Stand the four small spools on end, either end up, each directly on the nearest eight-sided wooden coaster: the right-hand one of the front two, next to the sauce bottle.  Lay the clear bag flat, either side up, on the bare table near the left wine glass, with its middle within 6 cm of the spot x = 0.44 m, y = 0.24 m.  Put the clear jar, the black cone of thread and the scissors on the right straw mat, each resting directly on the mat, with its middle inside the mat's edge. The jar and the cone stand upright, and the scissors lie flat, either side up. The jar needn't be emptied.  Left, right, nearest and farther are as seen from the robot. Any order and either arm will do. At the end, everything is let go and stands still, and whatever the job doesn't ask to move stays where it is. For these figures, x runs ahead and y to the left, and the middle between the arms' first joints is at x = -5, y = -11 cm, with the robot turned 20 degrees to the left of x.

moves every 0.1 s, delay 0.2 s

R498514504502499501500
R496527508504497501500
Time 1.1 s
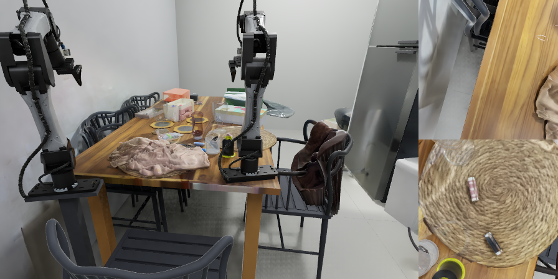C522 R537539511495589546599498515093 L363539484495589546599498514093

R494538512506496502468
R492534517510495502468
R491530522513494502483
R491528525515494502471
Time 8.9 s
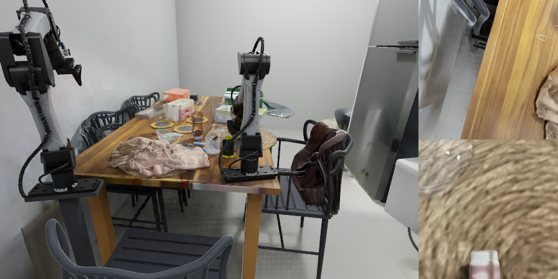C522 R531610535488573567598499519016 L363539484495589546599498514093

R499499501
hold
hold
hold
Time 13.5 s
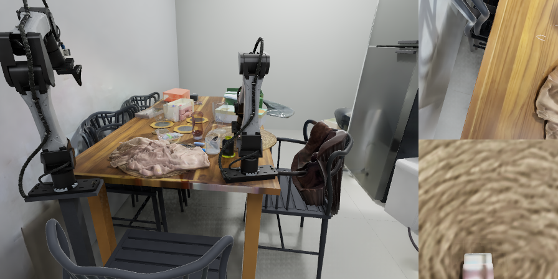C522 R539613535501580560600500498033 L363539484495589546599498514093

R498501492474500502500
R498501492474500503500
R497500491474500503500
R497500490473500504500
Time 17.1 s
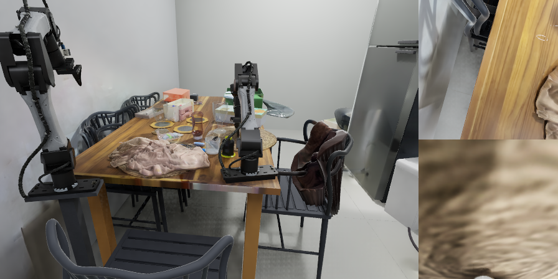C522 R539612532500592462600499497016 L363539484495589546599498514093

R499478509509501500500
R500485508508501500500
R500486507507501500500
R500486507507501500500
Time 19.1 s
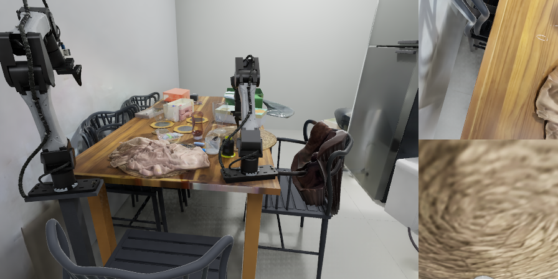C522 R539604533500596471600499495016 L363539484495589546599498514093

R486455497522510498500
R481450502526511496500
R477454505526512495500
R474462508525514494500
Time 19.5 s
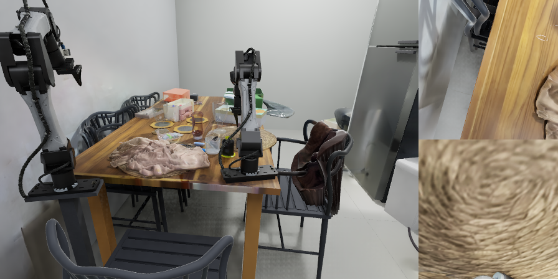C522 R536596530500598482599498488016 L363539484495589546599498514093

R473467509524515493500
R470469513523516492500
R468468518524517491500
R468471523523516490500
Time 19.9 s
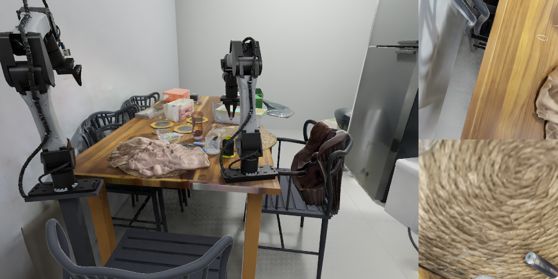C522 R526584530504600505598497479016 L363539484495589546599498514093

R470473527523516490500
R475474529522515491500
R476481532520515491500
R475489533518514491500
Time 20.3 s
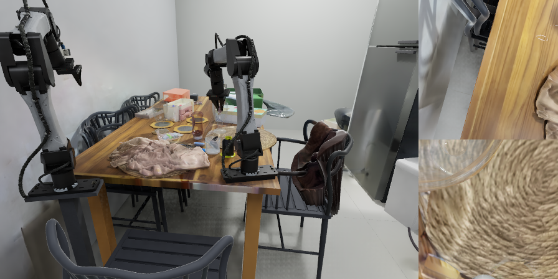C522 R511575535514596524595494468016 L363539484495589546599498514093

R472492534517513490500
R472494534517511490500
R476494533517510491500
R483496529515510491500
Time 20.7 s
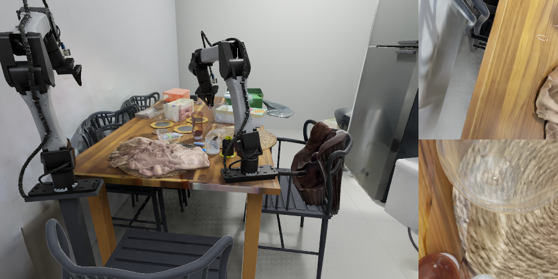C522 R499574544524590536591492460016 L363539484495589546599498514093

R488496525513509492500
R495495519511507493500
R497496515509506494500
R499497514508505494500
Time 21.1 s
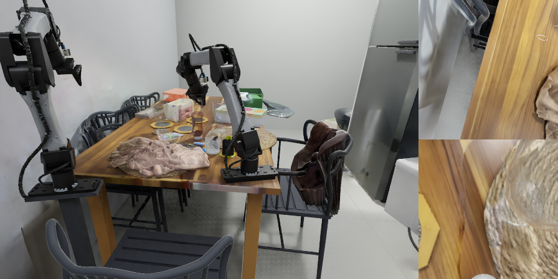C522 R491575551530585543589492454016 L363539484495589546599498514093

R497498515508504495500
R497500513507503495500
R497500512507503495500
R496498513508503495500
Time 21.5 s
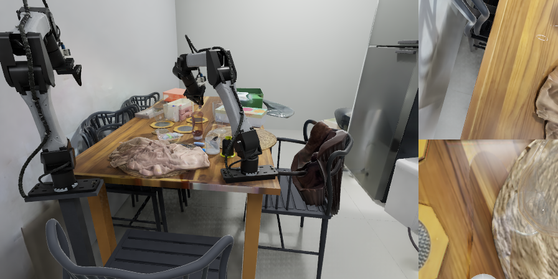C522 R490575553533583546587491452016 L363539484495589546599498514093

R496497514508503496500
R496498514507503496500
R499497512507503496500
R501497509506503496500
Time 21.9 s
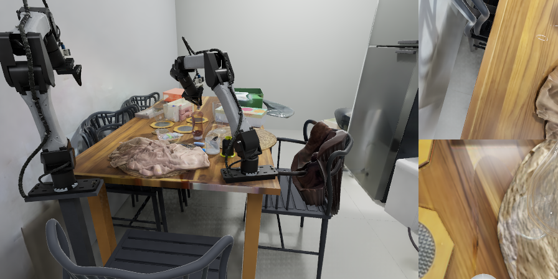C522 R487576555536580548587491451016 L363539484495589546599498514093

R503497506505502497500
R503497506504502497500
R503497506504502497500
R503497506504502497500
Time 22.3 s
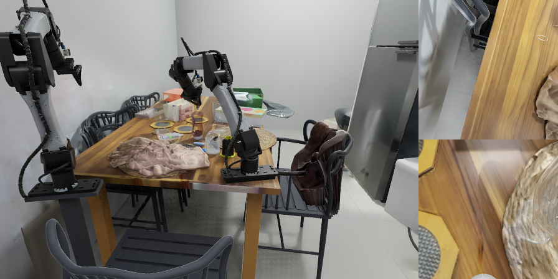C522 R487576556536579549586491451016 L363539484495589546599498514093

R502497505503501498500
R501498504
R500498503
R499499503
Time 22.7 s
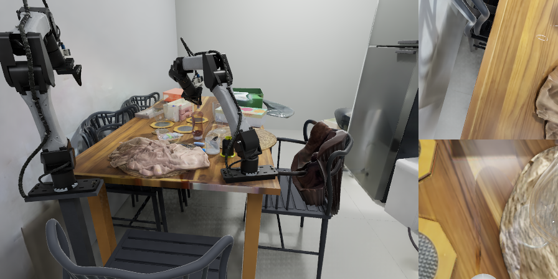C522 R488575557539577550586490449016 L363539484495589546599498514093

R499500502
hold
hold
hold
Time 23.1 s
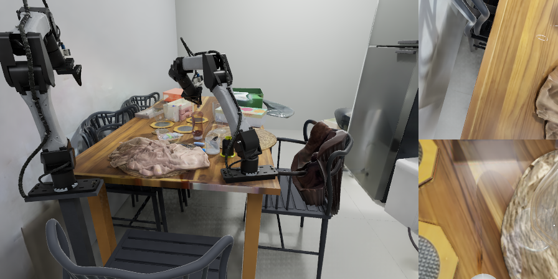C522 R488575557539577551586490449016 L363539484495589546599498514093

hold
R493508508504501497500
R485516517508502495500
R479524525512502493500
R476527528514502493500
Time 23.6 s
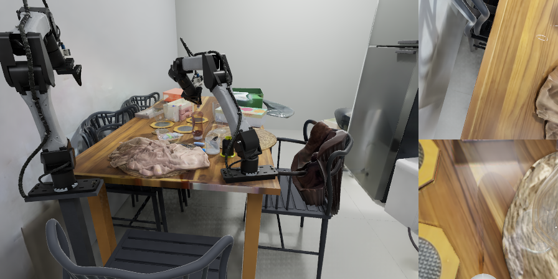C522 R487576559540575552585490449016 L363539484495589546599498514093

R478523528516503493500
R483520529520503494500
R487522527522502494500
R492518521519501494500
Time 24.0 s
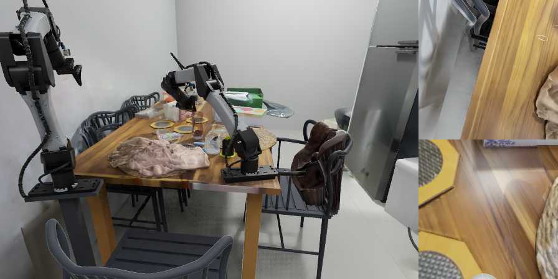C522 R479589567547564561584489447016 L363539484495589546599498514093

R495523518519500494500
R497524516519500494500
R499523512518499494500
R497516511516499497500
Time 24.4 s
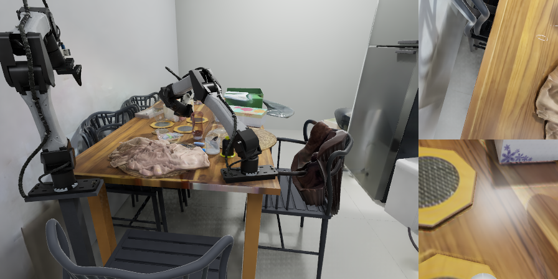C522 R478596571550552569583492445016 L363539484495589546599498514093

R501522503509499495500
R503527497503499493500
R504531494499499492500
R505534492496500491500
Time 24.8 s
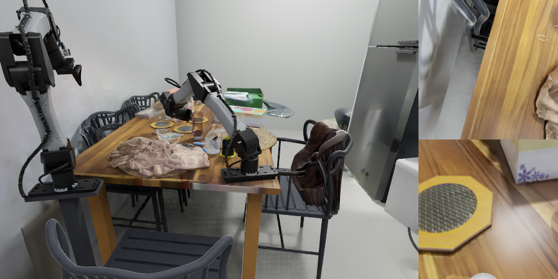C522 R476597577549537579584506445016 L363539484495589546599498514093

R506538490494500491500
R506541489492499491500
R506543487490499490500
R506545487489499490500
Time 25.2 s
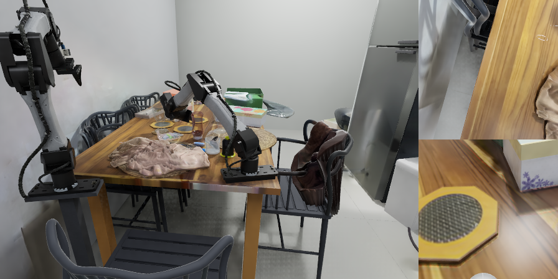C522 R476597578549532581583510445016 L363539484495589546599498514093

R507546487489499490500
R506543487489499490500
R506539486489499490500
R505527489491499493500
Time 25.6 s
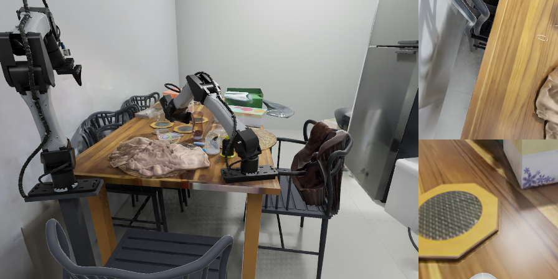C522 R476601578550532580583508445016 L363539484495589546599498514093

R503511493495499496500
R502508494496499497527
R502508494496499497527
R502506495496499497517
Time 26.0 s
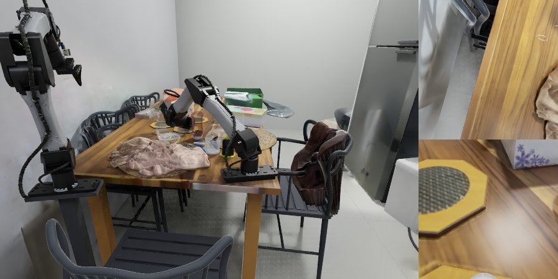C522 R477607576552534579583501445022 L363539484495589546599498514093

R500503497
hold
hold
hold
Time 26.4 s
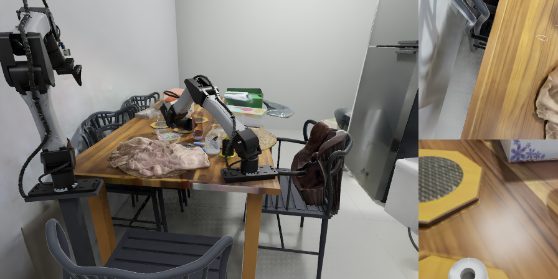C522 R478609575552535578584496445043 L363539484495589546599498514093

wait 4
R498486498
R496472495
R495461493498499501500
R493448494497499503500
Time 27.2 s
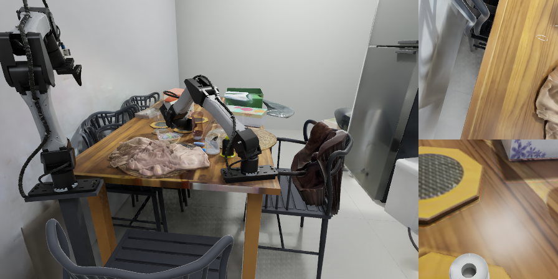C522 R478610574552536577584495446043 L363539484495589546599498514093

R494438495492498505500
R495433496488497506500
R502437490482494505500
R510445483478492504500
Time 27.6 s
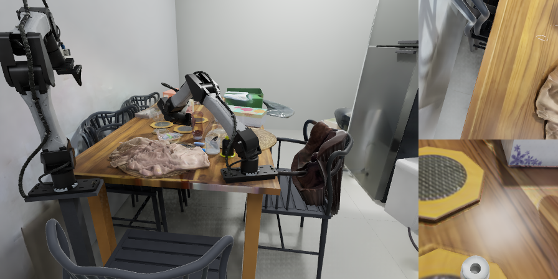C522 R475598572550543575586489449043 L363539484495589546599498514093

R520457474475490502500
R527463470474489501500
R533469467475488501500
R535474464477487501500
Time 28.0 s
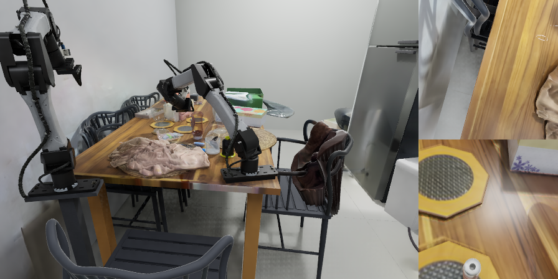C522 R476584567541560568590483461043 L363539484495589546599498514093

R527483470482488501500
R525486472484488502500
R525488472484487502500
R526489473486488502500
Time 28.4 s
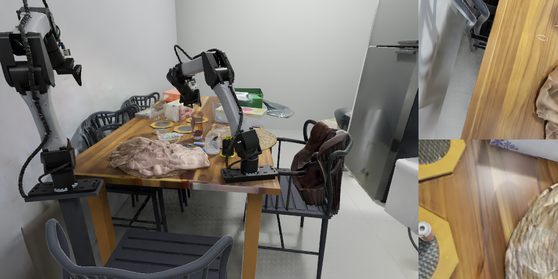C522 R485579558535573559594477473043 L363539484495589546599498514093

R529486472487488503500
R529486471487487504500
R527488472487487503500
R528491471487487503500
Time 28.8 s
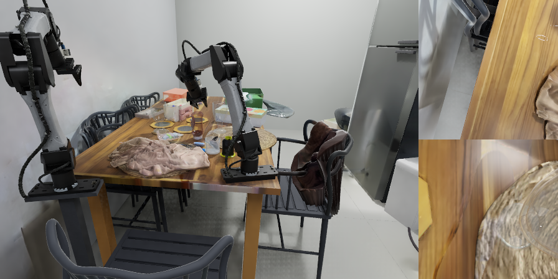C522 R494577547527583549596475490043 L363539484495589546599498514093

R529495469486486503500
R527497471487487503500
R528498471486486503496
R528499471485485503500
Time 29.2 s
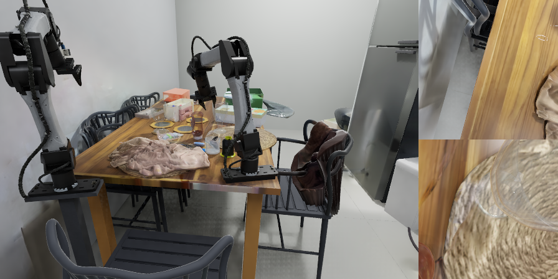C522 R504577538520590539597476504043 L363539484495589546599498514093

R525500473487487502500
R526502472485486502500
R527504470484485502500
R522503475486487502500
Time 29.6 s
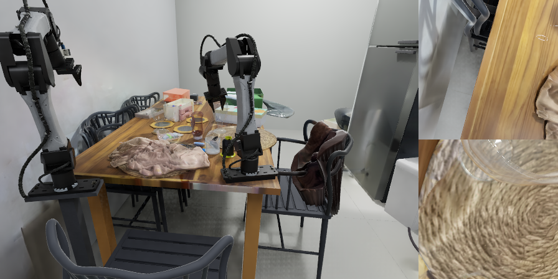C522 R513578531515595527596479519040 L363539484495589546599498514093

R525505473485486501500
R525507472483484501500
R529511469480483500495
R532513470478483499495
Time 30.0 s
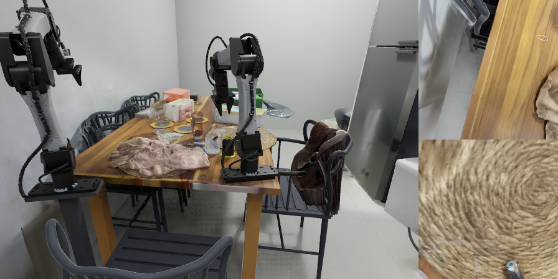C522 R520581525513598515593483531040 L363539484495589546599498514093

R530516471477483497500
R526520473476483497500
R518517478480487497500
R517514480482489497500
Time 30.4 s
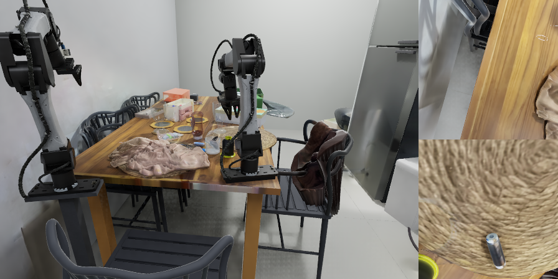C522 R530586518514599497586489549036 L363539484495589546599498514093

R516510483485490497500
R518510484485491496500
R517509485486493496500
R513506487489495497500
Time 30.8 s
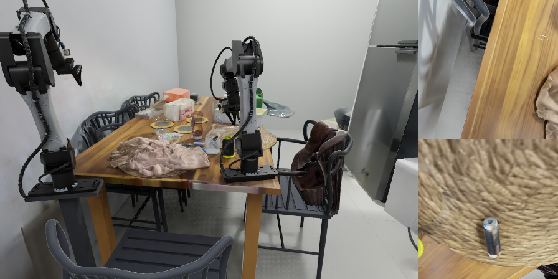C522 R534590514518597485580494559036 L363539484495589546599498514093

R511504487491496497500
R511503488491496497500
R511505487490497497500
R512506487489497497500
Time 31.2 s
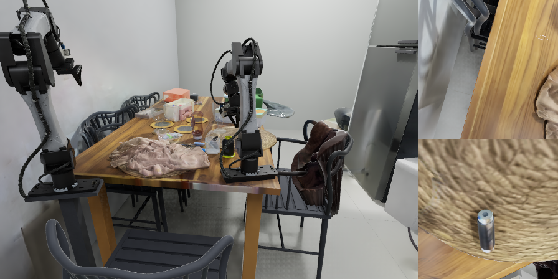C522 R536592513521596481577496564036 L363539484495589546599498514093

R512506487489497497500
R511503488491498497500
R508501489493499498500
R506499489494500499500
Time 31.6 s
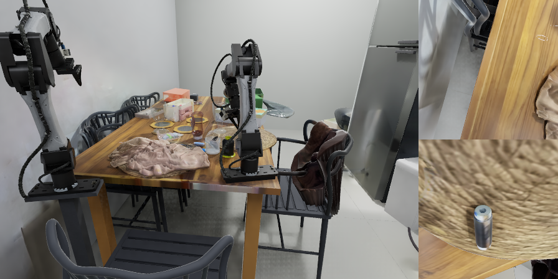C522 R538594512524594476574498567036 L363539484495589546599498514093

R506499489494500499500
R505499489494500499500
R505499489494501499500
R504499491495501500500
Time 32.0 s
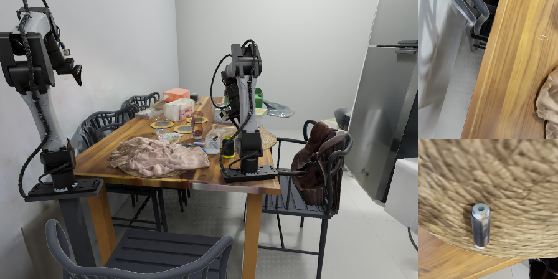C522 R539594512525594475574498568036 L363539484495589546599498514093

R503500494497500500500
R501500497
hold
hold
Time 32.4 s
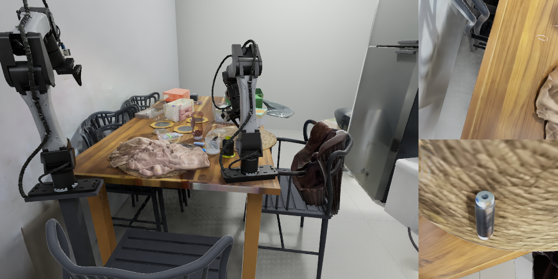C522 R540594509525592471574501567036 L363539484495589546599498514093

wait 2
R501511499500501500500
R504522497
R506535496
R507542500503502500500
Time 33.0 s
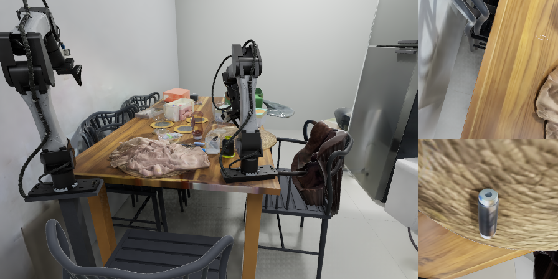C522 R540595508526592470574502567036 L363539484495589546599498514093

R506538505505502500500
R504532509506501500500
R503523512507500500500
R502518511506500500500
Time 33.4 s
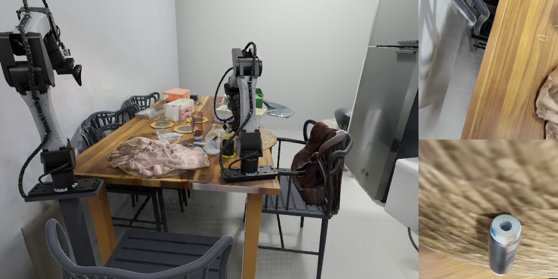C522 R542606503525590465575504566036 L363539484495589546599498514093

R502514509505500500500
R502512508504501500500
R501508507504501500500
R501505507503500500500
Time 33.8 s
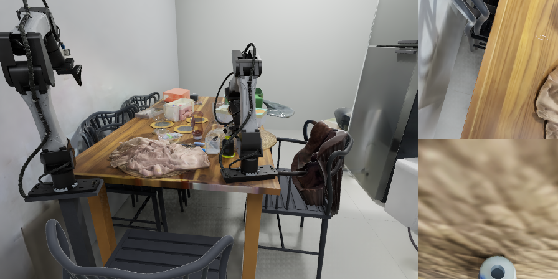C522 R543612504525591468575502566036 L363539484495589546599498514093

R501503506503500500495
R501503505503500500495
R501503505503500500494
R501502505502501500494
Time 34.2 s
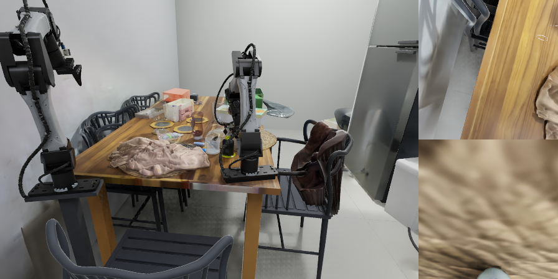C522 R543612505525592469575502566032 L363539484495589546599498514093

R501501505502501500494
R501501503502500500494
R500500503501500500494
R500500502501500500494
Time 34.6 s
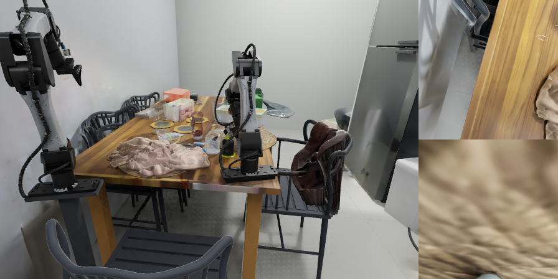C522 R543613505525592470575501566024 L363539484495589546599498514093

R499500501500500501494
R499500501500500501494
R498500500500500501494
R498500500500500501494
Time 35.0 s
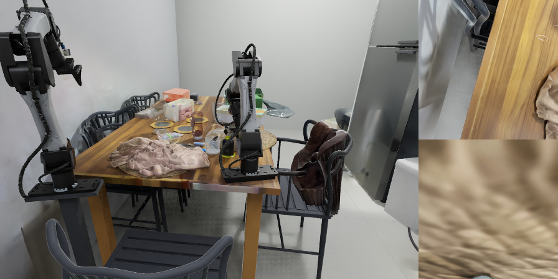C522 R543613506526592471575500566017 L363539484495589546599498514093

R498500500500500501495
R499500500500500501507
R499490500
R498480500501501501500
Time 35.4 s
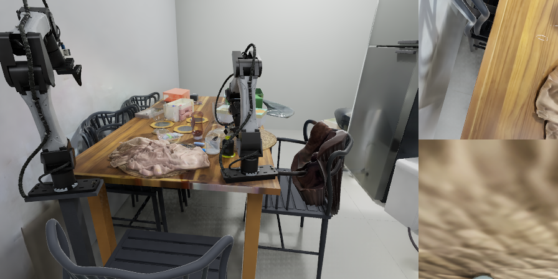C522 R543613506526592471575500566017 L363539484495589546599498514093

R496473502504503502500
R495468502507504503500
R496473501507504503500
R498481499505503502500
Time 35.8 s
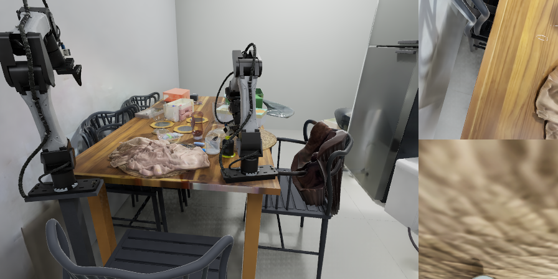C522 R543610507524593472575500566017 L363539484495589546599498514093

R499489498502503500500
R500492498
R500492498
R500492499
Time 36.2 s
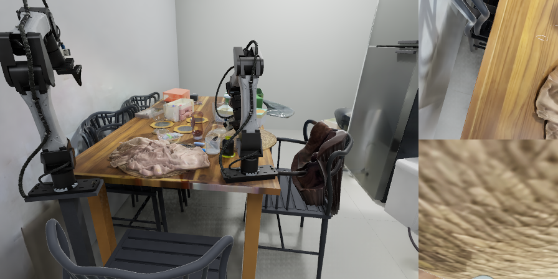C522 R542606507522594475576499565017 L363539484495589546599498514093

R500493500
R500494501
R500496501
R500498500
